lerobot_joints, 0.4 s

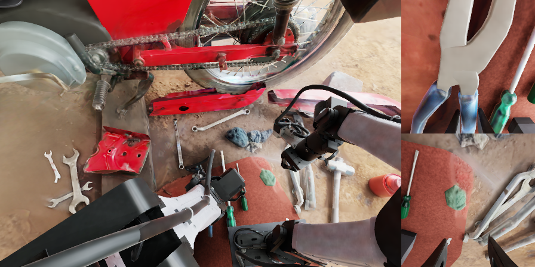R joints -26 92 48 -47 0 -51, 221 -288 154, 0 0 -100, 42 -91 0, 44. L joints -58 96 30 -17 1 -68, 120 -15 81, 6 -11 -99, 18 -98 12, 17. Camera 72 43 703, 44 -9 -90, -9 -99 6
{"right_j1.pos": -26.3, "right_j2.pos": 92.5, "right_j3.pos": 48.4, "right_j4.pos": -46.6, "right_j5.pos": 0.1, "right_j6.pos": -51.0, "right_grip.pos": 47, "left_j1.pos": -57.8, "left_j2.pos": 96.1, "left_j3.pos": 29.6, "left_j4.pos": -16.9, "left_j5.pos": 0.9, "left_j6.pos": -67.8, "left_grip.pos": 19}

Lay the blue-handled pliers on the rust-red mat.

{"right_j1.pos": -26.3, "right_j2.pos": 92.5, "right_j3.pos": 48.4, "right_j4.pos": -46.6, "right_j5.pos": 0.1, "right_j6.pos": -51.0, "right_grip.pos": 48, "left_j1.pos": -59.6, "left_j2.pos": 103.6, "left_j3.pos": 26.8, "left_j4.pos": -9.9, "left_j5.pos": 0.4, "left_j6.pos": -70.3, "left_grip.pos": 5}
